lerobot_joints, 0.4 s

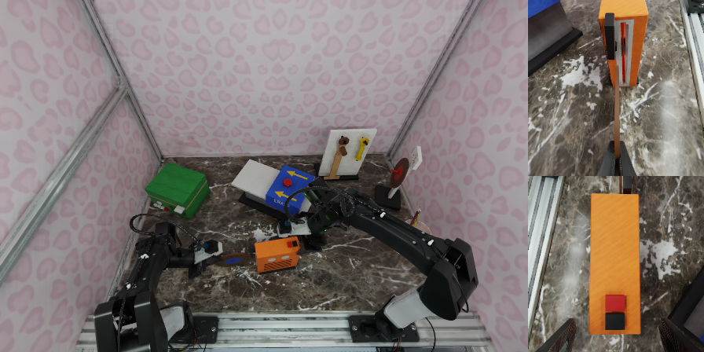R joints 37 89 75 -59 -24 -59, 219 -43 164, -7 49 -87, 98 18 2, 75. L joints 14 67 34 -58 54 97, 182 209 102, 18 -79 -58, -98 -17 -7, 4. Camera -111 64 887, 64 -1 -77, -1 -100 0
{"right_j1.pos": 37.3, "right_j2.pos": 89.1, "right_j3.pos": 75.2, "right_j4.pos": -59.4, "right_j5.pos": -24.4, "right_j6.pos": -59.0, "right_grip.pos": 81, "left_j1.pos": 14.2, "left_j2.pos": 67.5, "left_j3.pos": 33.8, "left_j4.pos": -57.7, "left_j5.pos": 54.0, "left_j6.pos": 97.1, "left_grip.pos": 4}

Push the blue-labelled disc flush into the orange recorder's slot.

{"right_j1.pos": 37.1, "right_j2.pos": 88.9, "right_j3.pos": 75.0, "right_j4.pos": -59.9, "right_j5.pos": -25.5, "right_j6.pos": -59.1, "right_grip.pos": 82, "left_j1.pos": 12.0, "left_j2.pos": 65.8, "left_j3.pos": 32.9, "left_j4.pos": -58.6, "left_j5.pos": 54.7, "left_j6.pos": 93.2, "left_grip.pos": 0}
